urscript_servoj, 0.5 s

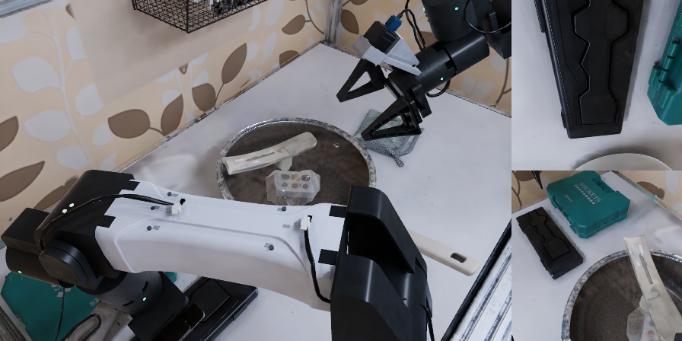R joints 46 90 82 -24 -7 -4, 312 53 282, 49 70 -52, 82 -57 0, 94. L joints 24 113 105 -83 18 -62, 358 417 150, 12 -28 -95, 99 -3 13, 94. Camera 79 538 673, 48 -53 -70, -74 -67 0
servoj([0.8030, 1.5655, 1.4300, -0.4213, -0.1283, -0.0732]) # right
rq_move(2) # right
servoj([0.4273, 1.9702, 1.8306, -1.4438, 0.3098, -1.0853]) # left
rq_move(2) # left

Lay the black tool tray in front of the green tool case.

rq_move(0) # right
servoj([0.4273, 1.9750, 1.8306, -1.4421, 0.3098, -1.0853]) # left
rq_move(0) # left
